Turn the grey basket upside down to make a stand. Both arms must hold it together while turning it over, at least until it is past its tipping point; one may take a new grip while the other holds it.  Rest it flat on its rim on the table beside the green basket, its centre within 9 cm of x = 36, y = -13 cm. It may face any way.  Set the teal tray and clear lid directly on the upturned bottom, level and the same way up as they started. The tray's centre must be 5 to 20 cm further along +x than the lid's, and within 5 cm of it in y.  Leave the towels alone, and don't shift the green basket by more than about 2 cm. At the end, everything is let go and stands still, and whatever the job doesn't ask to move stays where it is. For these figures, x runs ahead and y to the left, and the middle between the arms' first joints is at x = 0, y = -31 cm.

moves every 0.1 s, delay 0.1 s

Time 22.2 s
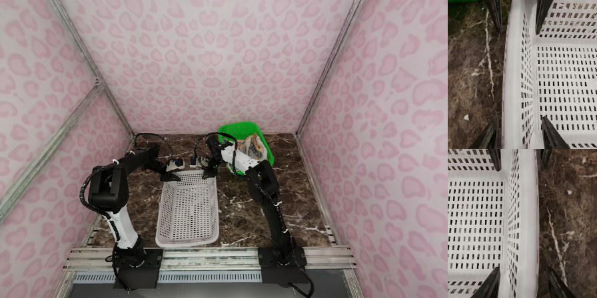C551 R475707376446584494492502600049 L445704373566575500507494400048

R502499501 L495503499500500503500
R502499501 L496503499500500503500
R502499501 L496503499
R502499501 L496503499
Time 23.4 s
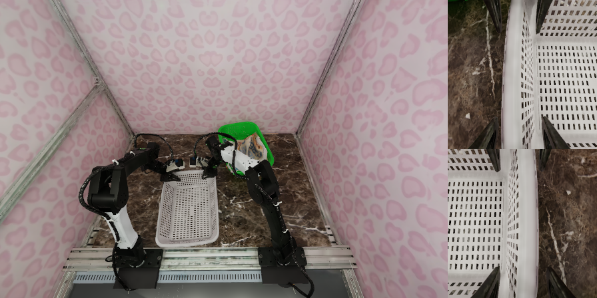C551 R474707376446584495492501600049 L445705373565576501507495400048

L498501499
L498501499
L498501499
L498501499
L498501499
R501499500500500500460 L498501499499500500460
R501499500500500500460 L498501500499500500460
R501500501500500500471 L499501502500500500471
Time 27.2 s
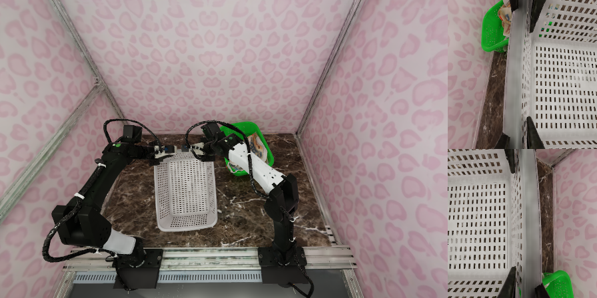C551 R472659379443569545496443582016 L443658376560566546510551414015

R500454507531501501490 L499455515536508504490
R498456510532501501490 L497457518537508504490
R496459512534501501490 L495459520538508505490
R495460513535501500490 L494460522540507505490
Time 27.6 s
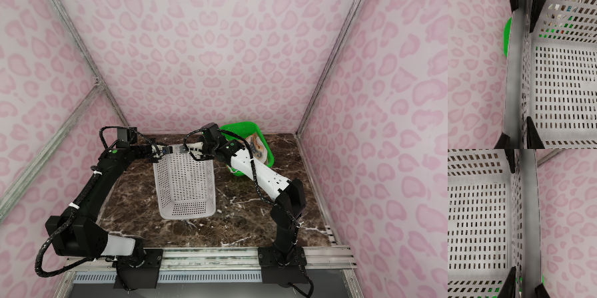C551 R471654383443556560498425567016 L442654379560555558507569428015

R494457514536500500490 L494458523541507505490
R492458517537501500490 L492459526542507505490
R491460518536501500490 L491460528541507505490
R491460517535501500490 L491459527541507505490
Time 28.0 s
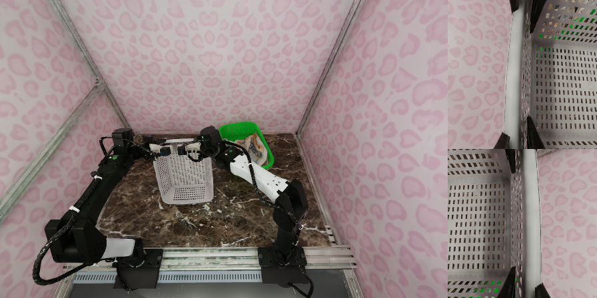C551 R469649387443536574499410543016 L440648384561537570506586449016

R490460517535501500490 L491459526541506505490
R488459516536500500490 L489457525542505506490
R487465513536500500490 L489462522542504506490
R487471511535499500490 L489468520541503506490
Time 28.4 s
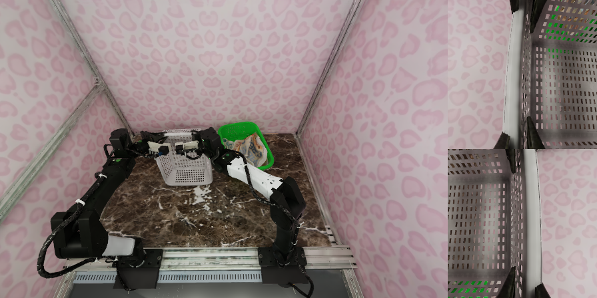C551 R467643394445515582499401517017 L438643391563517576505597475016

R489478507535499500490 L491475515541502506490
R489484503535498500490 L492480511540501506490
R491491492534498500490 L493487500540501506490
R491497483534498499490 L493492491539500505490
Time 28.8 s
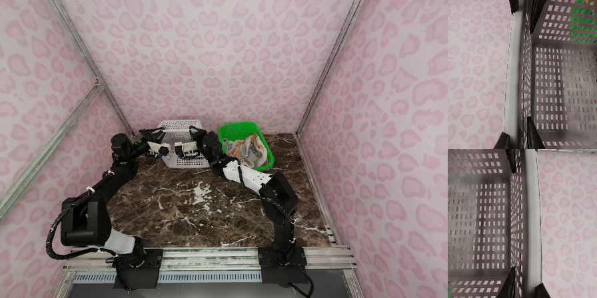C551 R465642397446491583500401489017 L436643395564495577504600504016

R492503469530498499490 L495498476535500505490
R492508460525498499490 L495503466530499505490
R493507461519498499490 L495501467524499505490
R494511461511498499490 L496506468516499505490
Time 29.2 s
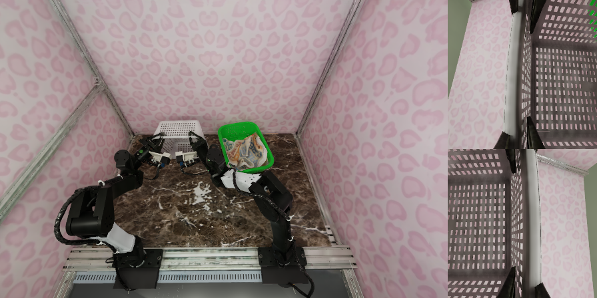C551 R465646389445472579499406466016 L435647387563477574504596527016

R494517461504498500490 L497511468509500505490
R495523457499498500490 L497517464504500505490
R496519469497499499490 L497513475501500505490
R498523471493501498490 L498518476497500505490
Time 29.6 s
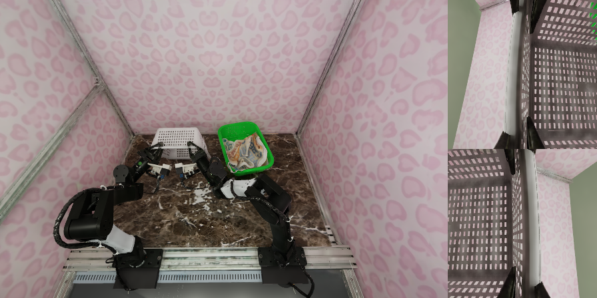C551 R464650378443467575502408461016 L435651376563474573503595532015

R497529471490501498490 L498524477494500505490
R498534467487501498490 L499531472492500504490
R500531477487503498490 L499528480492501504490
R501530482487503498490 L500528485492502504490
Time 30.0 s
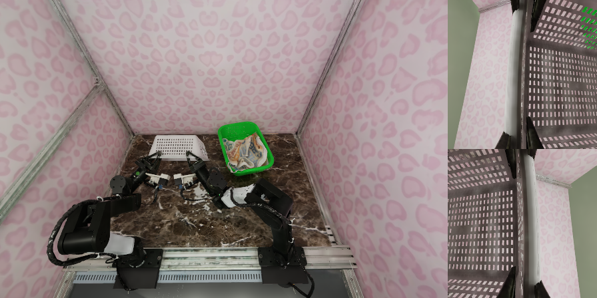C551 R463655369441471576502406465016 L434656367562476575503596528014

R501529485488503498490 L501528488491502504490
R501530485488503498490 L501529488491502504490
R502529487489504498490 L501528490491502504490
R503527490489504498490 L502526492491502504490
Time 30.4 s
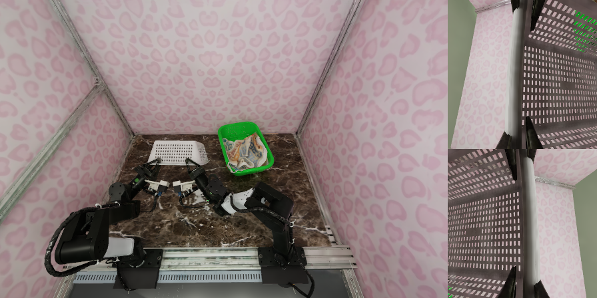C551 R463659363441474577502405470015 L434659362562479576502597525013

R503525492490504498490 L502524494491502504490
R503523493490504497490 L502523496492502504490
R503522494490504497490 L502522496492502503490
R504523494490504497490 L502522496492503503490
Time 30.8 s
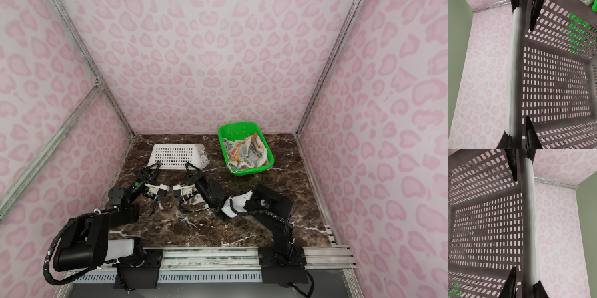C551 R463661361441477577503404473015 L434662360562482576502597522013

R504523494491504497490 L502522495492503503490
R504521496492504497490 L503520498493503503490
R504519498492504497490 L503518500493503503490
R504517500493505497490 L503517501493503502490
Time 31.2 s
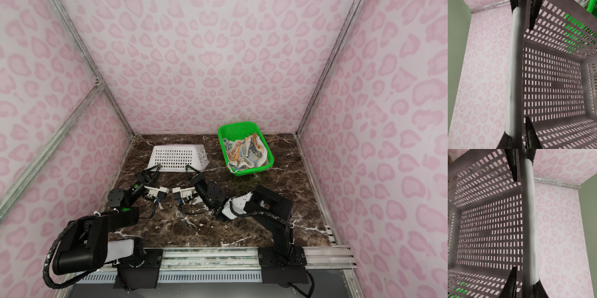C551 R463663359440478577503403475014 L434663358562483577501598521012

R504517500493505497490 L503516501493503502490
R504516500493505497490 L503516501494503502490
R504516500493505497490 L503516502494503502490
R504515501494504497490 L502515502494502502490
R504513502495503497490 L502513502495502502490
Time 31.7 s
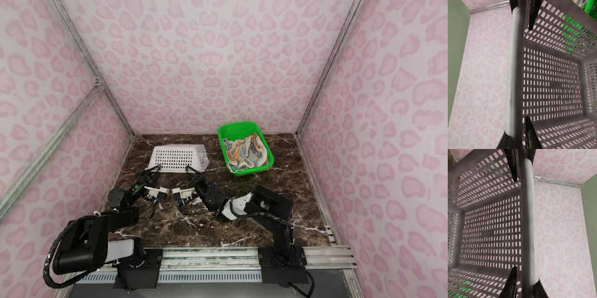C551 R463664358442481579502402478014 L434664358563484576501598519012

R503511502497503497490 L501509501496501502490
R502508502498502497490 L500506501
R502505503499502497490 L500504501
R502504503500502497490 L500503501
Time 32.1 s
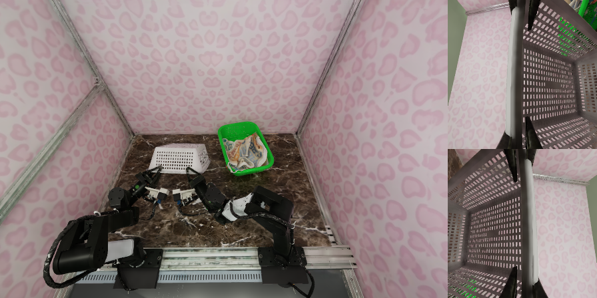C551 R463666358442483580502402481013 L434666358564487576500599517013

R502503503 L500503502
R502503503 L500503501
R502503503 L500503501
R502503502 L500503501
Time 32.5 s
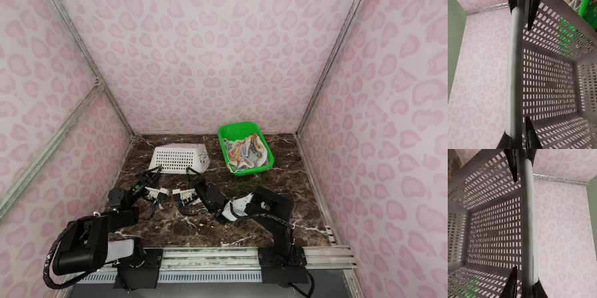C551 R463666358442483580502402481013 L434666358564487576500599517013

R502503502 L500503501
R502503502 L500503501
R502503502 L500503501
R502503502 L500503501
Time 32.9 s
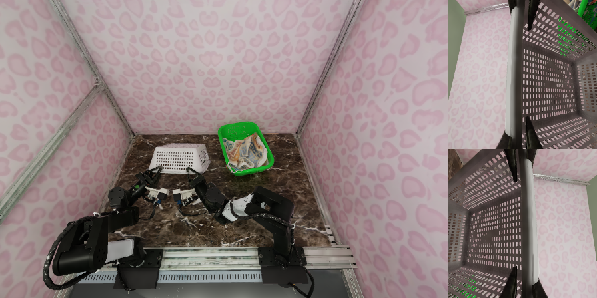C551 R463666358442483580502402481013 L435666358564487576500599517013

R502503502 L500503501
R501503502 L500503501
R501503502 L500503501
R501503502 L500503501
R501502502 L500503501
R501502502 L500503501
R501502501 L500503501
R501502501 L500503501
R501502501 L500503501
R501502501 L500503501500500500532
R501502501 L500503501500500500532
R500502501 L500498499501500498524
R494500495496494508490 L503473494510502497500
R488498490494490511490 L504465494512502496500
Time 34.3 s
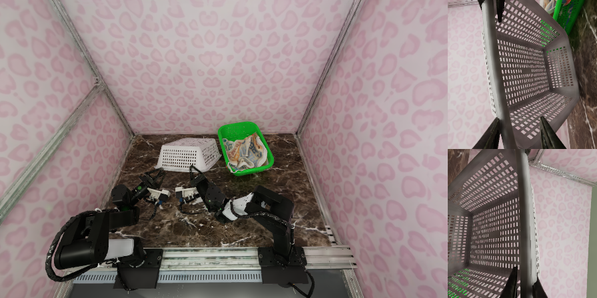C551 R467667362449485585488404476013 L433676360563499578496600504043

R487498490494489512490 L504465494512502496500
R487498490494489512490 L494471483511502496500
R488498490494490511490 L483478474510502497500
R488498490494490511490 L479484467509502498500
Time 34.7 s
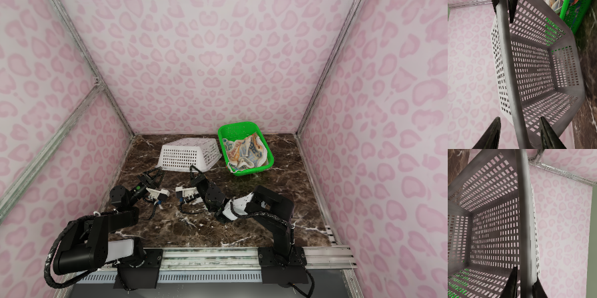C551 R467667362450485585488404476013 L430672358561495579498600508043

R489498491494490511490 L481474472509499499500
R490498493495491511490 L484461478509496501500
R490498493495491510490 L481452484508492502500
R490498493496492508490 L485467491503494500500
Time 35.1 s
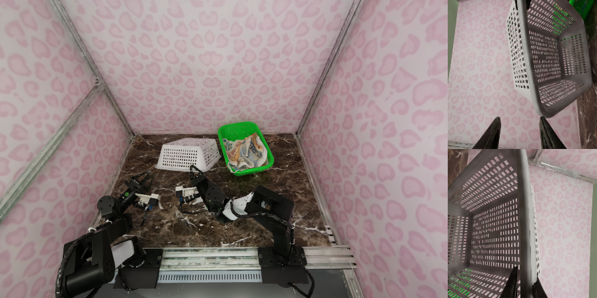C551 R467667362449485585492403478013 L423663350555488583496598517043

R491500493497493506490 L486471500498493498500
R494499495498495505490 L487469504496491496500
R496500496499497503490 L484458504498487497500
R497501498 L486461502501488499500
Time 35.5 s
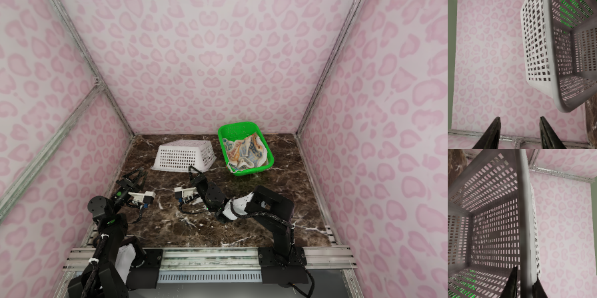C551 R465666360445484582499402480013 L420654349548489587495599516043

R498512489497500500490 L486479504497489494500
R499524479494500499490 L487495506493490490500
R500532473492501498490 L489496505493491488500
R501541472490502497490 L492489503495492487500
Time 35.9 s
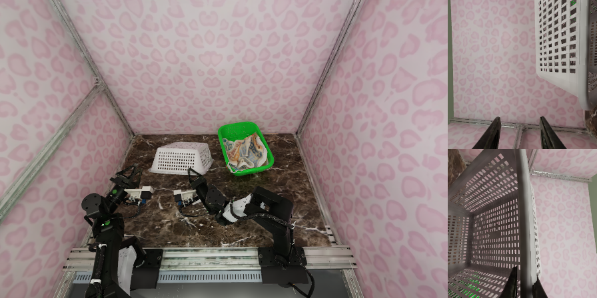C551 R464668355443483580504402482013 L416653350537494593501600506043

R503550476488504495490 L494482500497493487500
R506557480486505495490 L495480500498493487500
R507564482483506495490 L494480500498493486500
R508568483481506496485 L494481500498493486500
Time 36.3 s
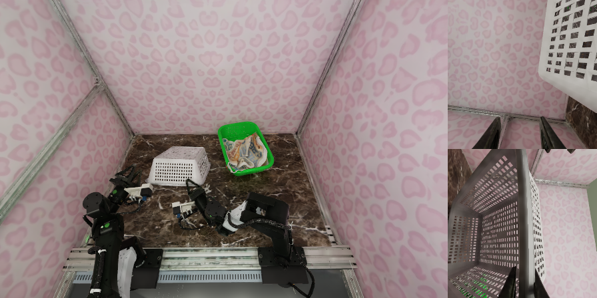C551 R463674345441486580502401484016 L415653350530498595512599498043

R508570484480506497484 L494479500499493486500
R509570487478506498483 L494479501499492486500
R511564493479507498481 L495477500500493487500
R513553497480508500479 L495476500501493488500
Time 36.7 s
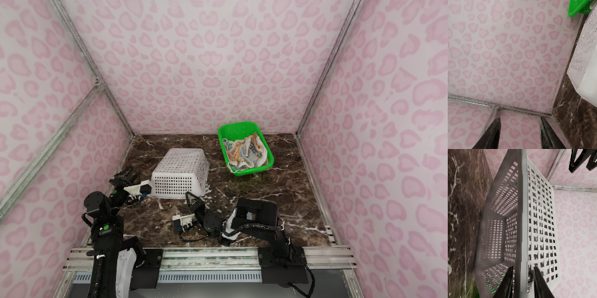C551 R461690337438499578499400497023 L414654350524503597526596491043

R514545501483509500478 L495475499502494490500
R514540503484510499477 L496475499503495491500
R515534506486511499476 L497473499505496492500
R515529509487511499490 L498473500506496492500
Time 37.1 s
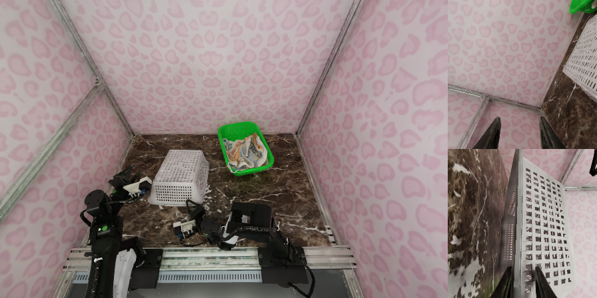C551 R461699333436509577499401511025 L413655350518508598535592486043

R516524511489511498490 L499471500507497494500
R516517512492512499485 L499469499507497494500
R507487514499511508500 L499468499508498495500
R500470515502510514500 L500467499509498495500
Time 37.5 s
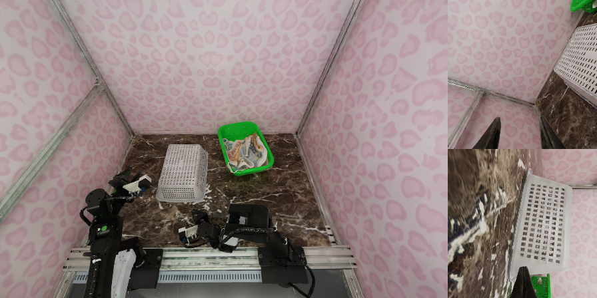C551 R466717330442533574483406528000 L412655350515512598541590483043

R500500500500500500500 L500500500500500500500
R500500500500500500500 L500500500500500500500
R498493502 L500496500
R496485505504502504500 L501489501505501501500
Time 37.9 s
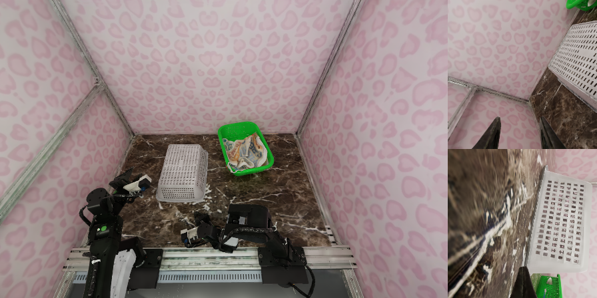C551 R467721329443538573480408533000 L412659350515518597543587477043

R496485505504502504500 L501484502507501501500
R496485505504502504500 L501482502508501501500
R496485505504501504500 L501481502509500501500
R496485505504501504500 L500481502509500502500
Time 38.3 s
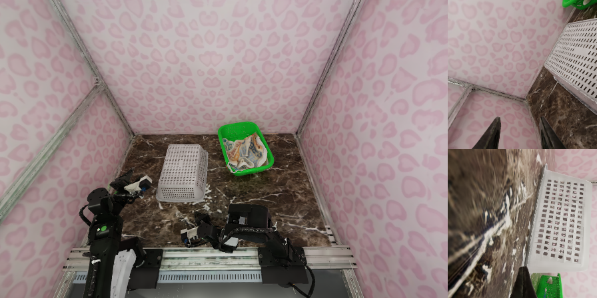C551 R467721329443538573481408533000 L412660350515519597544587476043

R496485505504501504500 L500481502509500501500
R496485505504501504500 L500484502507500501500
R496485505504501504500 L501487502506501501500
R496485505504501504500 L500492501504500500500
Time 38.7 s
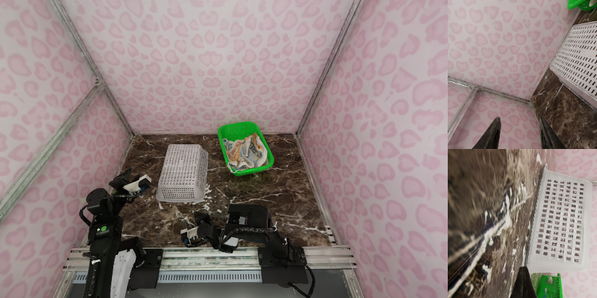C551 R467721329443538573481408533000 L412657350514514598542589481043

R496485505504501504500 L500495501
R496485505504501504500
R496485505504501504500
R496485505504501504500 L500503500
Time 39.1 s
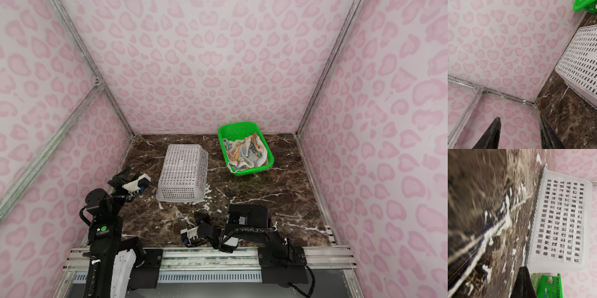C551 R467721329443538573481408533000 L412655350514511598542589484043

R496485505504501504500 L500503500
R496485505504501504500 L500503500
R496485505504501504500 L500503500499500500527
R496485505504501504500 L500503500499500500527
R496485505504501504500 L500503500499500500514
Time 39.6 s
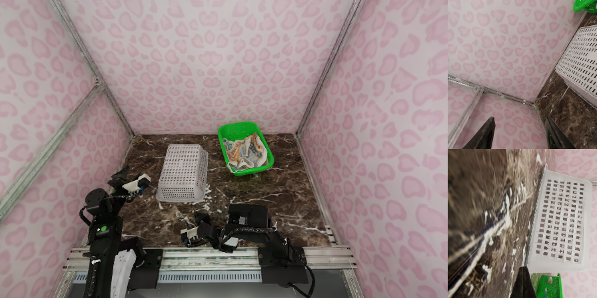C551 R467721329443538573481408533000 L412655350514511598542589484069

R496485505504501504500
R496485505504501504500
R496485505504501504500
R496485492504501504500
R496485479504501504500
R498471478504502503500 L502504506497501496500
